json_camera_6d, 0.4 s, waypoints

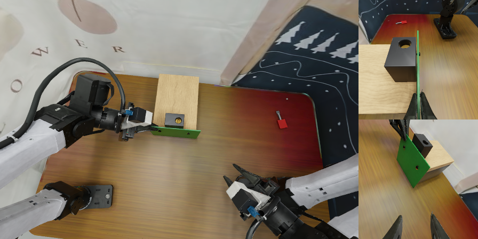R 136 139 419, -55 -53 65, 58 -80 -17, 35. L -75 24 487, 88 21 44, -9 96 -27, 4. Camera 609, 2 -27 -96
{"right": {"position": [0.136, 0.139, 0.419], "rotation": [-0.605, -0.285, -0.744, 0.580, -0.798, -0.165], "gripper": 0.035}, "left": {"position": [-0.075, 0.024, 0.487], "rotation": [0.474, -0.201, -0.857, -0.089, 0.958, -0.274], "gripper": 0.004}}

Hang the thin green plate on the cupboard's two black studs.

{"right": {"position": [0.138, 0.138, 0.420], "rotation": [-0.604, -0.289, -0.742, 0.582, -0.797, -0.163], "gripper": 0.034}, "left": {"position": [-0.076, 0.024, 0.488], "rotation": [0.495, -0.205, -0.844, -0.087, 0.955, -0.283], "gripper": 0.000}}
